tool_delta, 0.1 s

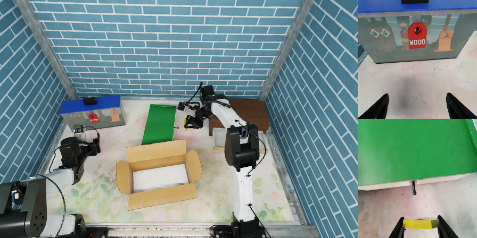R 58 768 612, -60 79 14, 19 -3 98, 39. L -398 772 506, -10 43 90, 99 -1 11, 75. Camera 875, 2 77 64, 100 -2 0

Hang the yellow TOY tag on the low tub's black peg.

R486490517511500497461 L503497499501502501501
